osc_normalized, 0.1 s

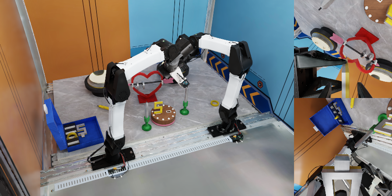R 227 -50 268, -22 88 -42, -49 -48 -73, 43. L 185 -39 293, 63 -23 -74, -19 88 -44, 38. Camera -760 404 920, 75 -26 -60, -33 -94 0

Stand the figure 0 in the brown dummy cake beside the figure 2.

[0.000, 0.000, 0.000, 0.000, 0.000, 0.000, 1.00, 0.000, 0.000, 0.000, -0.002, -0.002, -0.003, 0.22]
